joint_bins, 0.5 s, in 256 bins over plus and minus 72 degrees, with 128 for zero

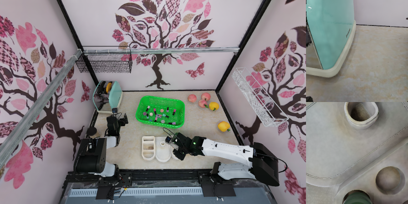R joints 59 74 40 -37 1 3, 139 -78 63, 19 28 -94, 83 -56 0, 27. L joints 0 86 22 44 -4 -1, 392 323 119, 94 9 -32, 10 -100 0, 94. Camera -132 65 887, 64 0 -76, -1 -100 -1

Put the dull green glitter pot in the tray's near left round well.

128 132 128 128 128 128 114 128 128 128 128 128 128 255
